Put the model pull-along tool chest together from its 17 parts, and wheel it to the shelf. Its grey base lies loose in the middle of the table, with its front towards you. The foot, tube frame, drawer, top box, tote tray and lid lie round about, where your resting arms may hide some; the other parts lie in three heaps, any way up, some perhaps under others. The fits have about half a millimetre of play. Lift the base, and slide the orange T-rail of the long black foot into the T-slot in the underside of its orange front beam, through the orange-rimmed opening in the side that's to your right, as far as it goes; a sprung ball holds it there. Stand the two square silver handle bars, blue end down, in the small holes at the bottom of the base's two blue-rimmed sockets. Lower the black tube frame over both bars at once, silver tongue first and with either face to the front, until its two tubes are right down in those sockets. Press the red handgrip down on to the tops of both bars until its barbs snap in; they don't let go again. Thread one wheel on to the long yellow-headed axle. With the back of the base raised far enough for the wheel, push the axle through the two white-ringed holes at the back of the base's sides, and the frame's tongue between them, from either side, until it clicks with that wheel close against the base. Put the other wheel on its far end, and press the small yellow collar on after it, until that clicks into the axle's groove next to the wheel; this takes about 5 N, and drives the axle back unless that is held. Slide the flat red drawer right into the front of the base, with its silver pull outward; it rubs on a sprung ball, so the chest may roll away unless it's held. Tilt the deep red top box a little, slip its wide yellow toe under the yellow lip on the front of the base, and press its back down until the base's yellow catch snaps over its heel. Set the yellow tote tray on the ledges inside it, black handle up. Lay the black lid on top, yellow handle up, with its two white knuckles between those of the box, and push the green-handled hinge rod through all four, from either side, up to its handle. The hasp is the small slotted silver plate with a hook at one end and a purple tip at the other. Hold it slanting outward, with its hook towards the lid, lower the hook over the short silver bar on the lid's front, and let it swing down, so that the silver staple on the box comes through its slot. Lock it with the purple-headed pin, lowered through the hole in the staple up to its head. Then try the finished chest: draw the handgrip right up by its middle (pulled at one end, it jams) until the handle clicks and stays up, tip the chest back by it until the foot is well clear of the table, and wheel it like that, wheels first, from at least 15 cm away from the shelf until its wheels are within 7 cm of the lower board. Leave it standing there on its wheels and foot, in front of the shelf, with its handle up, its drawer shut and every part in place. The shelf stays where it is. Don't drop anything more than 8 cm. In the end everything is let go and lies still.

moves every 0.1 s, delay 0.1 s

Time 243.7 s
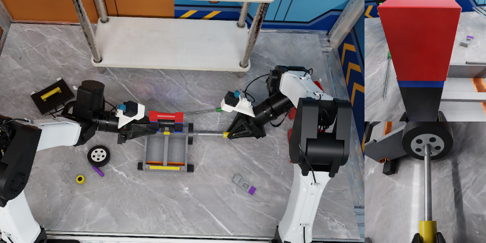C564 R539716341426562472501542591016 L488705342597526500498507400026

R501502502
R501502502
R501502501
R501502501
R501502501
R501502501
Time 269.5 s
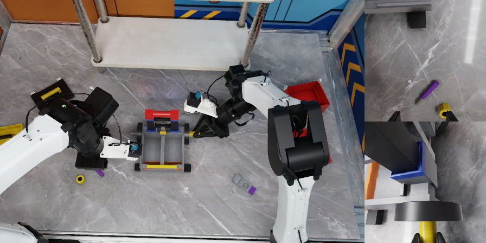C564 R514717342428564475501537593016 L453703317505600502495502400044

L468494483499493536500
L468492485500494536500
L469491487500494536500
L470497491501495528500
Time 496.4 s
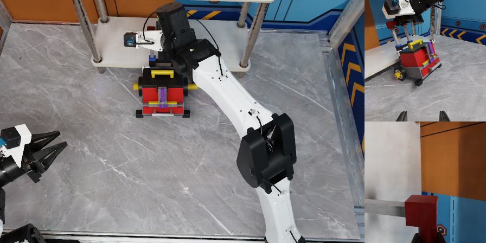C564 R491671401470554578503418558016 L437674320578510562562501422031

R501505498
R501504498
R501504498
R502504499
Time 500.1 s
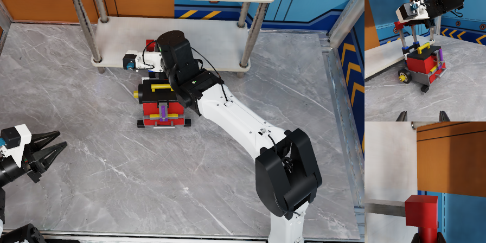C564 R491669388468542585502410545016 L437674320578510562562501422031

R498496495507500498490
R498496495507500498490
R498496494507500499490
R498496494507500498490
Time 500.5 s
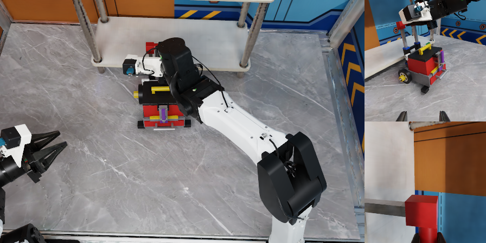C564 R491669385468538587502409540016 L437674320578510562562501422031

R498496497510501498490
R498497500513501498490
R498497502514501499490
R499497504514501499490
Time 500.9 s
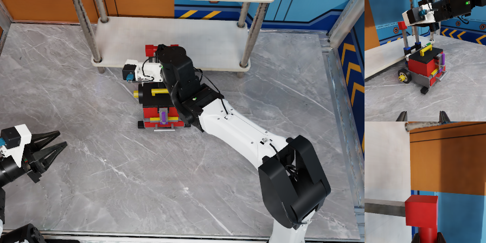C564 R491668383468531589502406534016 L437674320578510562562501422031

R499498505510501498490
R499498504507501498490
R499499504505501498490
R499498504505501498490
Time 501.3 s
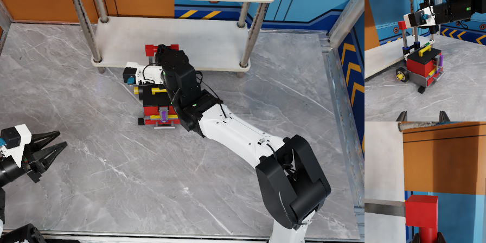C564 R491668383468526591502404528016 L437674320578510562562501422031

R499498504505501498490
R498498505504501499490
R498498504504502499490
R498498504503501500490
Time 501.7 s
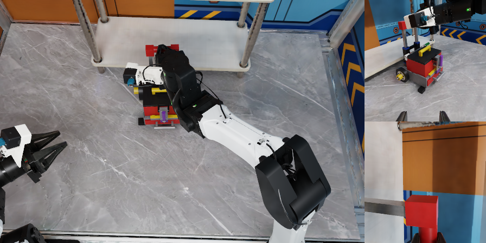C564 R491668383468525592500404526016 L437674320578510562562501422031

R498498504
R499499504
R499499503
R499499502
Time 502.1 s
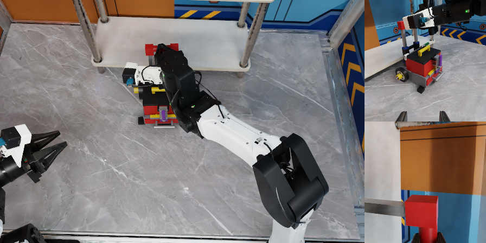C564 R491668384469523592500403524016 L437674320578510562562501422031

hold
hold
hold
R500499500500500501523
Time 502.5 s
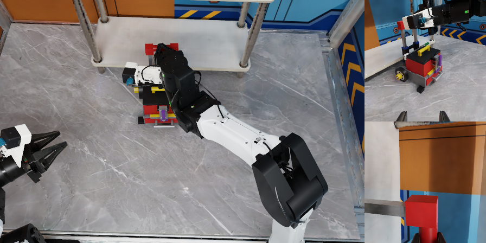C564 R491668384469522592500403524016 L437674320578510562562501422031

R500499500500500500523
R499499500500500500517
R500503500
R501505499
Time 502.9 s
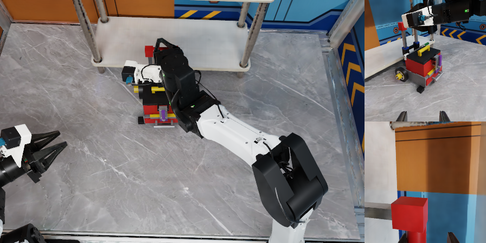C564 R490666384469520593501402522038 L437674320578510562562501422031

R501505499
R500505499
R501505499
R504503490
R508500480
R512497468
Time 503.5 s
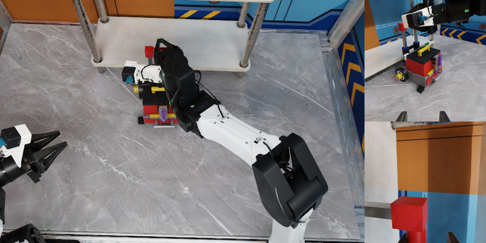C564 R491667384469522593501403523038 L437674320578510562562501422031

R513490460
R512481462
R509483474
R509490479
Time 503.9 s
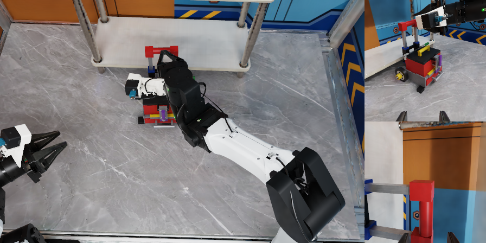C564 R493665374469522592500403523038 L437674320578510562562501422031

R509498481
R508500479
R507497480
R507494482
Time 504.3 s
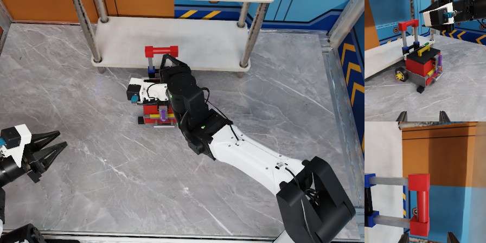C564 R495664370469522593500403523038 L437674320578510562562501422031

R507496484
R507498484
R507499485
R506499485
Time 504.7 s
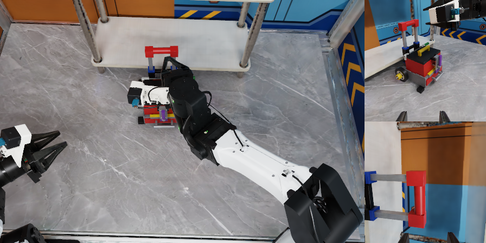C564 R496663367469521593500403522038 L437674320578510562562501422031

R505498488
R504499490
R504500492
R504501492
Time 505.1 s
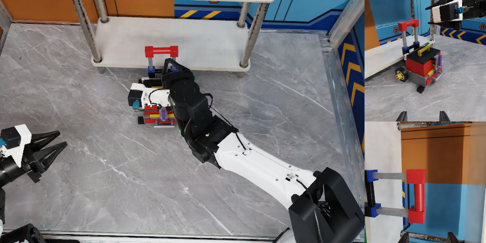C564 R496662365469521593501403522038 L437674320578510562562501422031

R504501492
R504501492
R503500494
R501499497
hold
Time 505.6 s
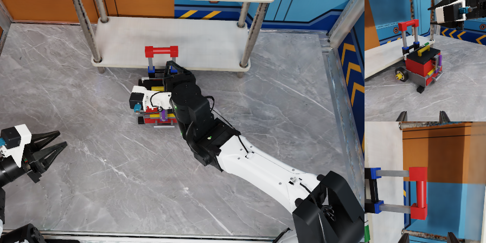C564 R497662364469522593500403523038 L437674320578510562562501422031

hold
hold
hold
hold
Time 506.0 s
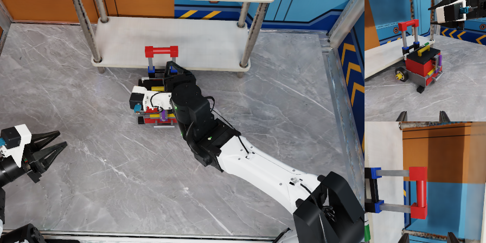C564 R497662363469522593500403523038 L437674320578510562562501422031

hold
hold
hold
hold
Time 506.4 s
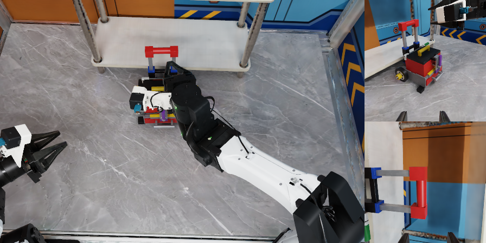C564 R497662363469522593500403523038 L437674320578510562562501422031

hold
hold
hold
hold
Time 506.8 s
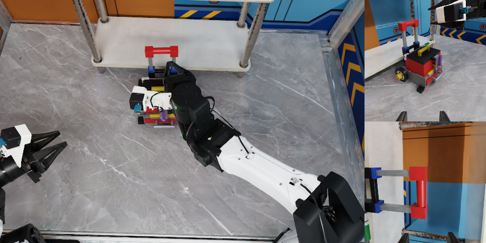C564 R497662363469522593500403523038 L437674320578510562562501422031

hold
hold
hold
hold
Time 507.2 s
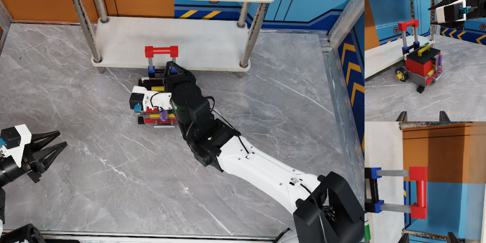C564 R497662363469522593500403523038 L437674320578510562562501422031

done
